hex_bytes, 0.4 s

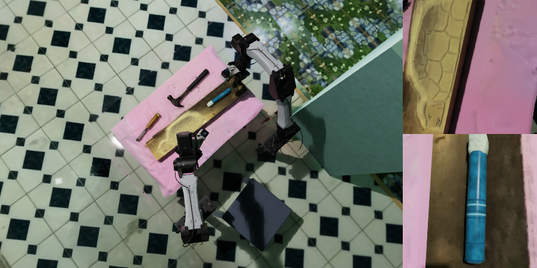R 154 1300 529, -35 80 -49, -63 18 76, 38. L -47 1196 187, 2 92 40, 76 25 -60, 46. Camera 1420, 0 98 20, 100 0 0

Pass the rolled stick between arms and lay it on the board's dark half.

81B81C75176380E79B97E80080080080080080082B
